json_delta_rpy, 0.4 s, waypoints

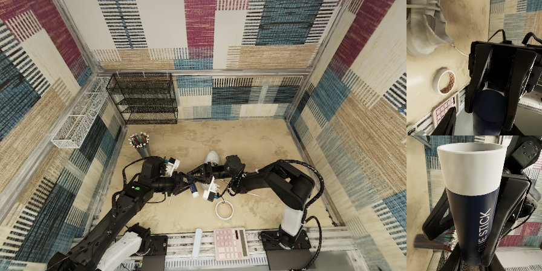R 222 95 213, -12 99 9, -10 -10 99, 24. L 190 94 200, 20 -87 -45, 3 -46 89, 44. Camera -116 47 879, 64 -2 -77, -4 -100 -1

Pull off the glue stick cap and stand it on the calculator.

{"right": {"position": {"x": -3.2, "y": -1.9, "z": -3.4}, "rotation": {"roll": -0.1, "pitch": -0.6, "yaw": 1.5}, "grip": 0.14}, "left": {"position": {"x": -6.4, "y": -1.5, "z": 4.7}, "rotation": {"roll": -1.2, "pitch": 1.1, "yaw": -1.8}, "grip": 0.45}}
